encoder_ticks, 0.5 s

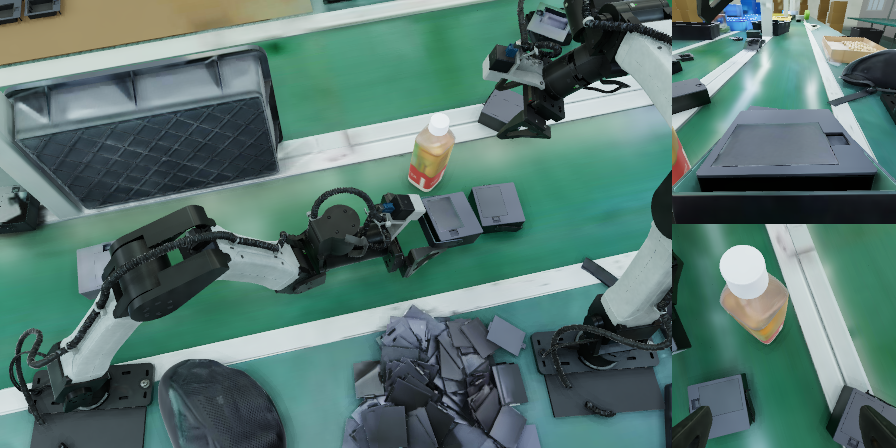R joints 4 104 95 -69 -35 -73, 371 -297 190, 13 58 -81, 98 -17 4, 94. L joints -68 134 74 53 9 -1, 207 -161 98, 22 -97 -12, -97 -22 4, 82. Camera -148 7 884, 43 -1 -90, -7 -100 -2
2096,3227,3133,1257,1654,1220,94,1279,3569,2888,2653,2155,2032,82

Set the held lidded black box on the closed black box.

2172,3131,3071,1159,1633,1150,94,1284,3564,2909,2676,2172,2046,60
